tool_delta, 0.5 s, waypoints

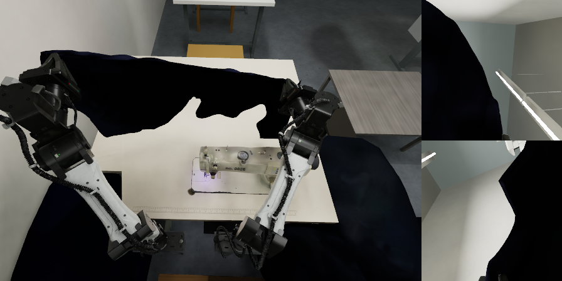R 249 447 487, -12 2 99, -36 93 -7, 9. L -359 316 413, -19 -19 96, -6 -98 -20, 8. Camera 953, 1 85 52, 100 -2 0

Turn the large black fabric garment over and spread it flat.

R503507503497499500491 L498501499500498500492
